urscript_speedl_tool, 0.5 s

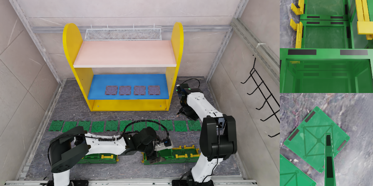R 295 765 454, 42 90 7, 64 -24 -73, 6. L 110 808 279, 74 67 3, 5 0 -100, 81. Camera 888, -1 77 64, 100 1 0

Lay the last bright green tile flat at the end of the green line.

speedl(in_tool([0.070, 0.077, 0.123, -0.70, 0.17, -1.20]), a=5) # right
rq_move(255) # right
speedl(in_tool([0.001, 0.000, 0.000, 0.00, 0.00, 0.00]), a=5) # left
rq_move(68) # left
